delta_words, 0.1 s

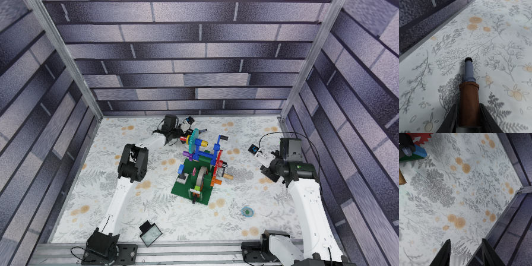R 275 686 396, -6 81 58, 60 -44 67, 39. L -35 884 714, 77 50 41, 47 0 -89, 29. Camera 903, 0 78 63, 100 0 0

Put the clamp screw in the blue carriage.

L right 1 down 3 away 1 tipaway 0 close 29
